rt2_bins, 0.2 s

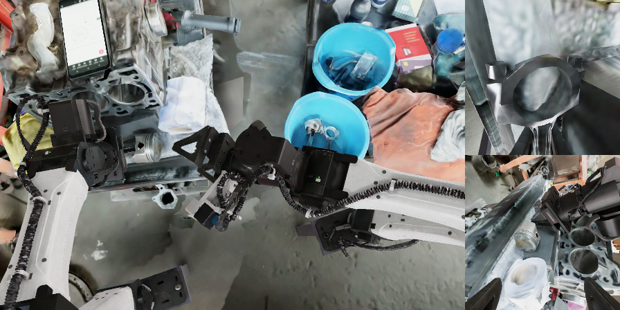R 217 53 642, 46 75 -47, 40 30 87, 83. L 312 207 523, 29 -12 -95, 94 -15 31, 18. Camera 64 26 1247, 22 -7 -97, -31 -95 0

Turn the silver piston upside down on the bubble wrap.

0 128 128 128 127 129 128 30 128 128 128 128 128 128 244
